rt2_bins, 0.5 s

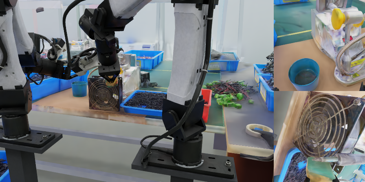R 245 49 128, 60 18 -78, 69 38 62, 22. L 347 263 114, 89 -33 -32, -34 -94 1, 92. Camera -499 -256 313, 92 26 -28, 27 -96 0

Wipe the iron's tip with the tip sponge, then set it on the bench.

0 121 140 132 136 126 133 255 128 128 128 128 128 128 1
